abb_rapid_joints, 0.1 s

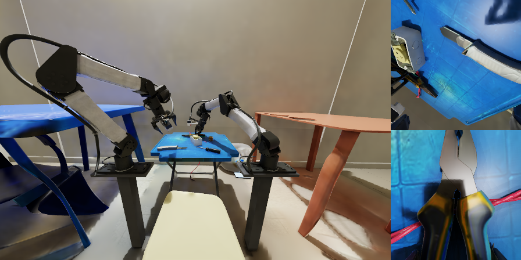R joints 27 152 137 -64 -22 -55, 459 -2 23, -1 43 -90, 99 -9 -5, 59. L joints -37 58 46 -49 0 116, 202 161 147, 39 -28 -88, -37 82 -43, 88. Camera -417 2 301, 97 0 -26, 0 -100 0
T_ROB_R: MoveAbsJ [27.4,151.5,136.5,-63.8,-21.9,-54.6], vmax, fine, tool0;
T_ROB_R: g_MoveTo 59.5;
T_ROB_L: MoveAbsJ [-36.6,58.2,46.1,-49.4,-0.1,116.1], vmax, fine, tool0;
T_ROB_L: g_MoveTo 88.1;

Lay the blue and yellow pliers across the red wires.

T_ROB_R: MoveAbsJ [27.9,150.6,135.3,-60.2,-24.8,-55.4], vmax, fine, tool0;
T_ROB_R: g_MoveTo 18.4;
T_ROB_L: g_MoveTo 87.8;
